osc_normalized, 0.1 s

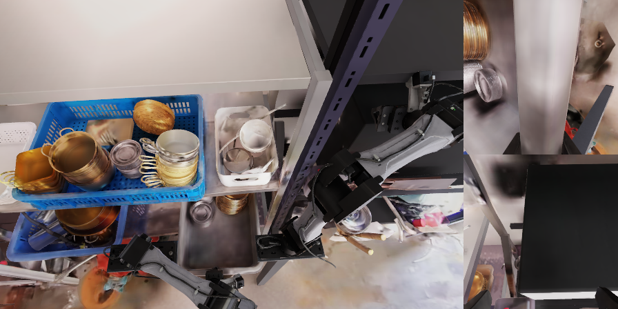R 270 -504 773, 84 -1 -54, -1 -100 1, 92. L -16 18 129, 63 -8 -77, -78 -1 -63, 31. Camera -175 -36 1307, 53 -3 -85, -7 -100 0

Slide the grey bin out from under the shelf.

[0.000, 0.000, 0.000, 0.000, 0.000, 0.000, -1.00, -0.036, -0.001, 0.000, 0.000, 0.000, 0.000, 1.00]
